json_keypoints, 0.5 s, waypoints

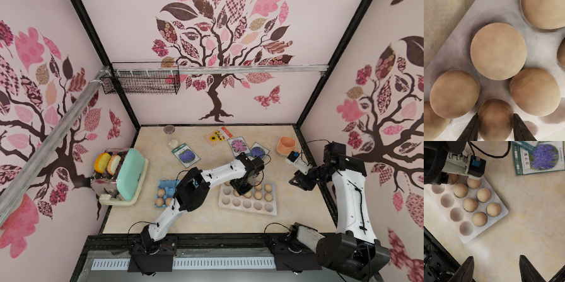R 211 -308 221, 33 34 -88, 70 -71 -1, 49. L 234 -89 50, 0 1 -100, -82 -57 0, 38. Camera -131 43 888, 64 0 -77, -1 -100 -1
{"right": {"points": [171.1, -348.3, 326.7, 186.3, -283.0, 221.3, 235.0, -332.1, 220.7]}, "left": {"points": [234.7, -89.9, 170.0, 210.3, -105.2, 50.0, 258.0, -72.2, 50.1]}}

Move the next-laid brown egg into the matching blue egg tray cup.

{"right": {"points": [170.2, -348.1, 327.4, 186.5, -283.0, 222.1, 234.6, -331.8, 221.7]}, "left": {"points": [225.3, -64.7, 248.9, 212.6, -93.7, 130.2, 255.9, -63.7, 129.9]}}
